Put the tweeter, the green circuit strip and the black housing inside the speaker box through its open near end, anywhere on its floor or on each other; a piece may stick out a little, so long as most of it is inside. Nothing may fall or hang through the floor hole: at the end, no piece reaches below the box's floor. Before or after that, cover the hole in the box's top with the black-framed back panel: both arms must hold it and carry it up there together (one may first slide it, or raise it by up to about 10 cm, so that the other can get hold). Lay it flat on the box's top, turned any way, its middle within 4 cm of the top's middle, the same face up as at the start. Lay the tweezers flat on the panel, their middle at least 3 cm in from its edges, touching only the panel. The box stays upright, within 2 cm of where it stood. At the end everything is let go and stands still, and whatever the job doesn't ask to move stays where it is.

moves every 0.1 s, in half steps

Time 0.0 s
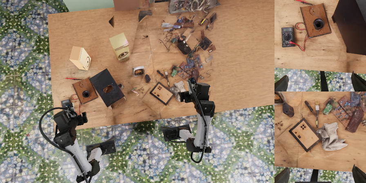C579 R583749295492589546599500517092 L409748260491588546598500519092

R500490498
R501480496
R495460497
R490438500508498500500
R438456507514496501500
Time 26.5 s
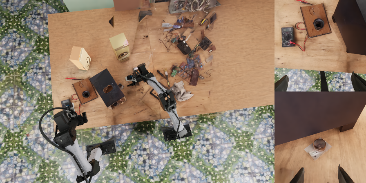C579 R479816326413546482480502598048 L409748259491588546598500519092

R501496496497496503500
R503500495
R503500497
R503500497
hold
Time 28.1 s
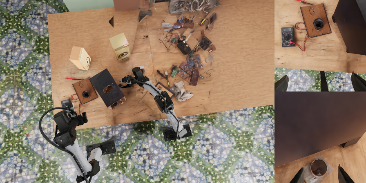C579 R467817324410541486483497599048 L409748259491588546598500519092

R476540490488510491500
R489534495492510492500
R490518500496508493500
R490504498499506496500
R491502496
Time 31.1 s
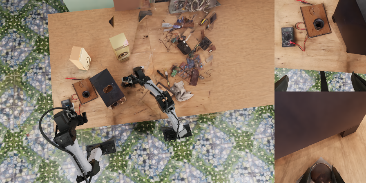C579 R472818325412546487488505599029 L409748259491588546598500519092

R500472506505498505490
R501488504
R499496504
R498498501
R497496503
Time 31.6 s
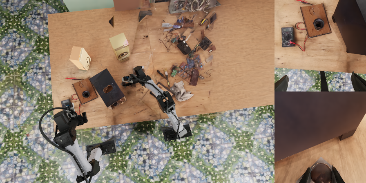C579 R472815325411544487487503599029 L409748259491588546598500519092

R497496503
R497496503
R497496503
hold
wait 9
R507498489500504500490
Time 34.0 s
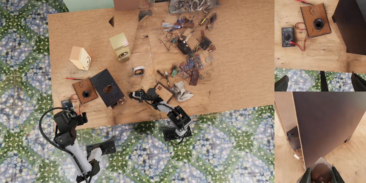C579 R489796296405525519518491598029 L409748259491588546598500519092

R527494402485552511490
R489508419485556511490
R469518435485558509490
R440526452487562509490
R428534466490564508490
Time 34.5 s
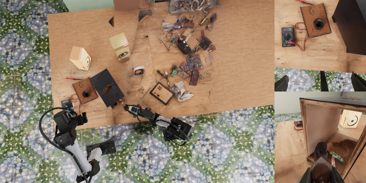C579 R478790273408514538538496593029 L409748259491588546598500519092

R419544484492564506490
R419530496496564509490
R443522539498552508490
R466526572497538503490
R479532592496526499490
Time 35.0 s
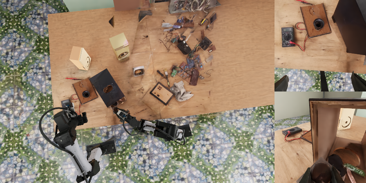C579 R460791270418509557557499582029 L409748259491588546598500519092

R478536589497518495490
R480542565497510495490
R483546545497506495490
R489550526496502493490
R493548519496502493490
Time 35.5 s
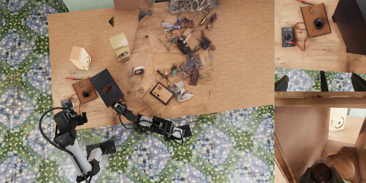C579 R455793284422508562563500578029 L409748259491588546598500519092

R497540512498502493490
R500538508497502495490
R504538507498504493490
R504540507498504493490
R504538507498504493490
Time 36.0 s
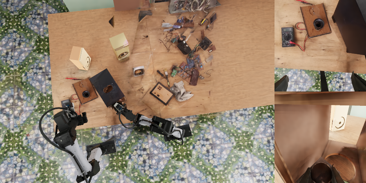C579 R455793284422509562562500578029 L409748259491588546598500519092

R504538507498504493490
R506532508497504495517
R505516505499504498517
R505506503498502500512
R503504503
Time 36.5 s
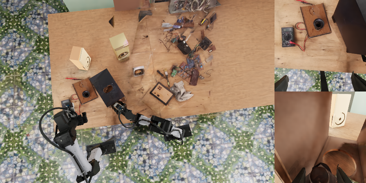C579 R455797285423511562563499578044 L409748259491588546598500519092

R503504503
R502504500
R502504500
R502504499
R502504499
R502504499
R500504498
R500504498
R500504498
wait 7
R505498495 L519502507501498496500
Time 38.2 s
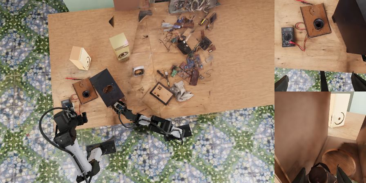C579 R455797285423511563563500578044 L409748260491588546598500519092

R511494490 L538506514504496493500
R526484478 L583514523508492485500
R539468467 L615520527510486478500
R564450452 L637522514510480469500
R576438443500502506500 L639524504507472463500
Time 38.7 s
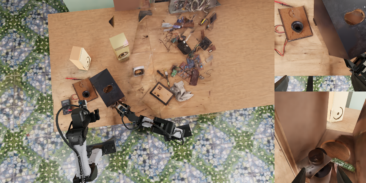C579 R464799280424516563563498577044 L431750265503585552598488515092

R599442484480516516500 L639526487504468458500
R614454531459532523500 L639528479503466455500
R629472567441544531500 L634530468500466452500
R638478590434552535500 L628532460498466452500
R638480592430554540500 L622540473496468451500
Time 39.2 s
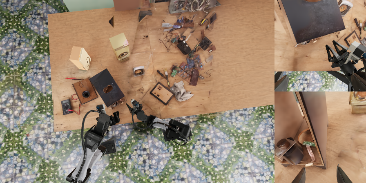C579 R489798288440534573580521556044 L464755260522580556589460522092

R632478589429552544500 L619548486496468451500
R628480583429550546500 L617560511495468455500
R621482578429548546500 L615570525494470457500
R611478577433546547500 L612586547495472462500
R596462584438546550500 L610600556494474467500
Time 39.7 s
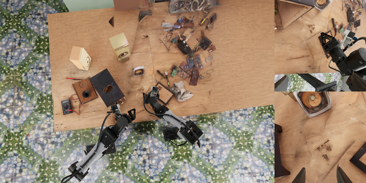C579 R523805306466565568588547499044 L492765266541566563567432528092

R587462590440544549500 L597612547493476469500
R582470593441544547500 L586618534491480469500
R567496601439542545500 L579616522490482473494
R557524603438542540500 L581612520492484475494
R532522584452532535495 L590606520493486478487
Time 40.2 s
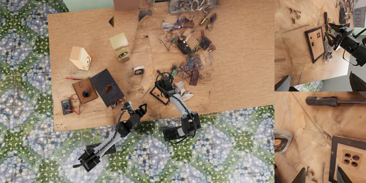C579 R545810325474586544567549444043 L514784275550554567546417532084

R514510567467524531495 L591604523492486482490
R496488542486510523500 L600596527493488486481
R489478526498504516500 L613580534495488486485
R486474513503500511500 L625562535500490482477
R489476512504498507500 L628558532505490481483
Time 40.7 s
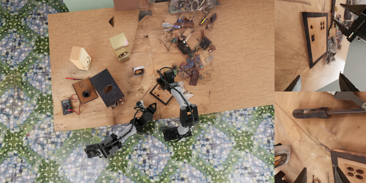C579 R547813330469588536557547433040 L537804281553551568536414536051

R491476512505498505500 L597558518503490486486
R493476513505498505500 L569552511500490492493
R494480509503498505500 L537522509501492494500
R497486505 L522496512504494493500
R499492504 L512488509503496495500
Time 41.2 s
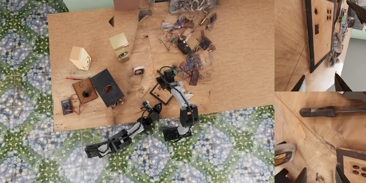C579 R546811331467587536556549434040 L547813282553549569531413538041

R501494502 L511492507503496497500
L511492505
L509494504
L508498502
L504504499
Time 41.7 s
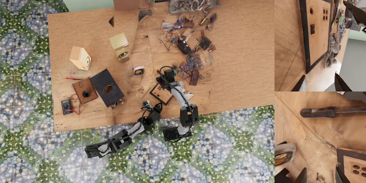C579 R546811331467587536556549434040 L548811283553548570530412537041

L502504500
hold
hold
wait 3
R500510502 L503506505
R501520502 L506514510
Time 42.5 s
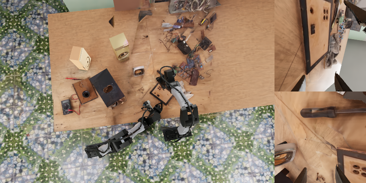C579 R546810332466587537556550434040 L549812283553547571529412537041

R501540502 L509530523500502500500
R505562497 L509544531
R506578485493500496500 L507546529
R509586473487500495500 L500542523499504504500
R506572475489498495500 L497524520
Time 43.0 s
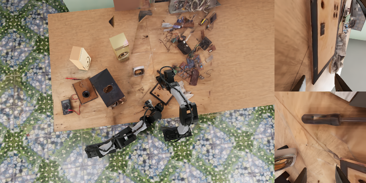C579 R546815335466585541555553436040 L552819286554547570529412537041

R505558479490500498500 L496514516
R505550479491500496500 L495508513
R506548477489498495500 L493508511
R506544477488500497500 L491508510
R506544477491500496500 L491508510
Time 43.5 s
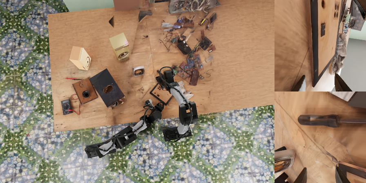C579 R546816335466585541555553436040 L553820286554547570529412537041

R506542477491498496500 L494506515
R506542477491498496500 L495506519
R504534483492500498500 L502506525
R503520488 L507504529
R501508494 L505498528501502502500
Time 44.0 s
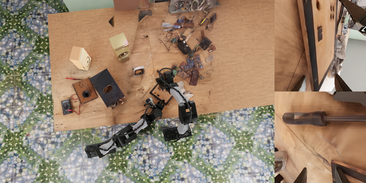C579 R546821332466586538556551434040 L555819290554546570528411536041

R501504496 L499494529502502500500
R501504496 L489488526504502499500
R500504498 L485480527509502496500
L476478539507502498500
R501504496 L463484550
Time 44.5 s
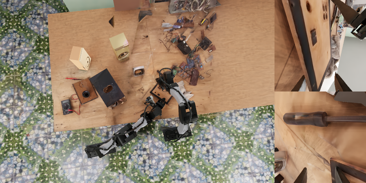C579 R546821332466586538556551435040 L556817293558542570526409533040

R501504496 L458488553
R501504496 L461486550501496504500
R501504494 L472482536
R501504494 L483478527
R501504496 L490472524506498500500
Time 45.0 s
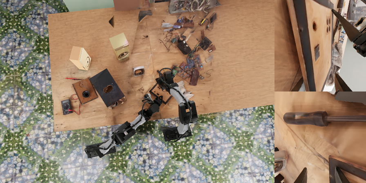C579 R546821332466586538555551435039 L551819297556545569529411535040

R501504496 L490472522506496500500
R501504496 L490472522506496500500
R501504496 L490472522507496498500
L490472522507496498500
L491474520505496497500
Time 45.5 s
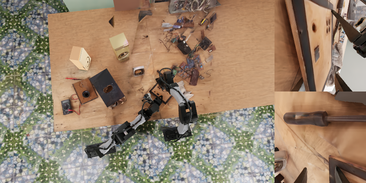C579 R546821332466586538555551435039 L551819298557546569530411535040

R500504498 L492474516505496497500
R500504498 L497476512505498497500
R500504498 L501478504
L501478502
R500504498 L501480502
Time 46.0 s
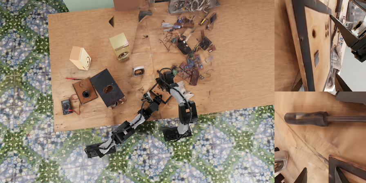C579 R546821333466586539555552435039 L550818300556545570530411534040

L501480502
R500494498 L499480504505500495490
R500484498 L497478505508502492490
R499460498 L488482505513506489474
R499440498 L477498500513510489478
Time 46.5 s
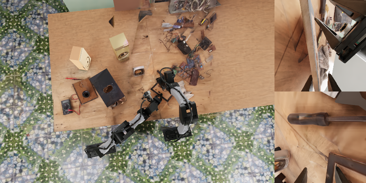C579 R547818332466586537555550433039 L550810303560533573521406526016

R505428495503498503500 L474526489507512498480
R513416499509496506500 L477542484503512503488
R526406496517492513500 L493520488504510501493
R537406493524490518500 L498524483501508504493
R548412483527486523500 L498534475499508504493
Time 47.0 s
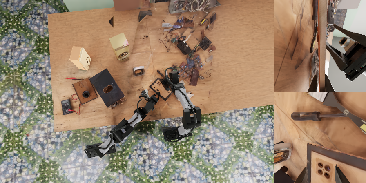C579 R554810326463586536554551433039 L546808305561525575517403519007

R548408481531482526500 L501534463500508502493
R546402483536480530500 L499534448502510499493
R544404480538478530500 L495536439505510497493
R539406477538478530500 L493526436505508495493
R533406475540476529500 L495514439507506496493
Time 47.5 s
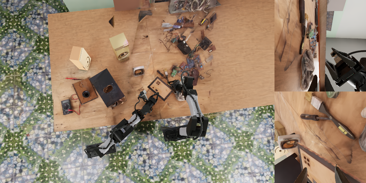C579 R568801320448574543547566442039 L543803304561509578506400507007

R520416468540474529500 L490510434503494495493
R512426462540474529500 L486510422498486491493
R495440455540474531507 L475524403488470489493
R485448453542476531507 L458536397479458484493
R469458449544476532510 L444544395473448483493
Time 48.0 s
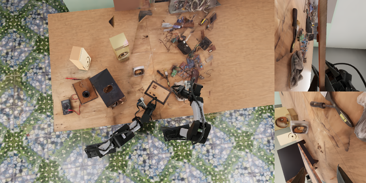C579 R571798310432556547538582457047 L537796292545500589494400503007

R458466444544476532507 L432544401474440479493
R451474440541478533509 L438542418478448482493
R450480438537478532506 L445544433481458487493
R459476449528482530505 L460550453484476496493
R468472461520486526500 L476550465487490501493
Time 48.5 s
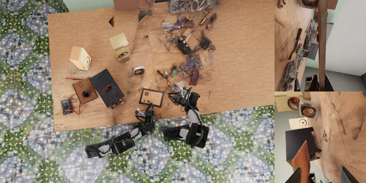C579 R563801298420535549527594478058 L528794282516502599478402505007

R480466483516490516500 L491552469488500505493
R489464493512492511500 L500554469490506508493
R493462502511494507500 L506552468491510510493
R497462505514496503500 L508552467491512510493
R498464508514496503500 L511544474492512508493
